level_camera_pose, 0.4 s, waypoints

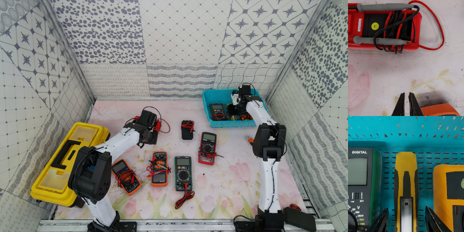R 363 847 711, -4 89 45, 100 1 7, 51. L -120 806 504, 7 89 45, 99 0 -16, 9. Camera 889, 0 78 63, 100 -1 0
R591712428496589545600501507051 L470702376507589545599500484009

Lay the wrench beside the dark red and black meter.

R593694424496589546600501508051 L469700378508588547598501483008
